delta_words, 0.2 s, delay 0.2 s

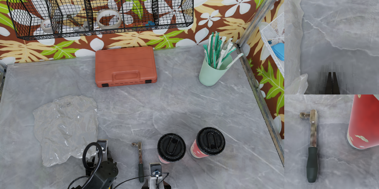R 38 692 27, -4 77 64, 100 1 6, 39. L -135 769 127, 2 66 75, 100 4 -6, 21. Camera 799, 0 90 44, 100 0 0

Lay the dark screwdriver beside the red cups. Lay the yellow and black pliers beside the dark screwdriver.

R right 0 open 1 L right 30 down 3 away 15 tipaway 3 cw 6 tipright 4 close 10
